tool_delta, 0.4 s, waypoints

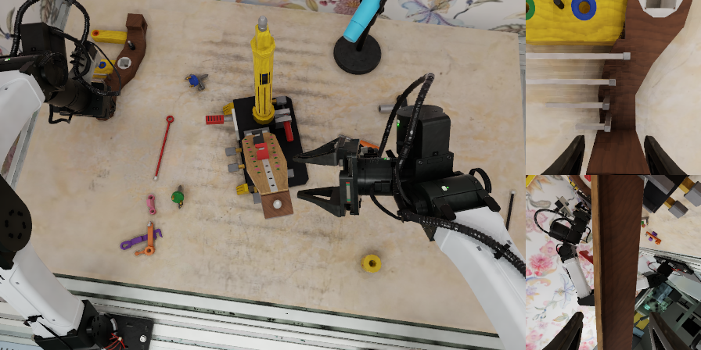R 60 557 142, -94 32 9, 14 62 -77, 60. L -365 729 348, 3 97 25, 100 -1 -8, 54. Camera 764, -1 97 25, 100 1 0

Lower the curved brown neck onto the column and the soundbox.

R499500500500501500501 L500501500499500501446
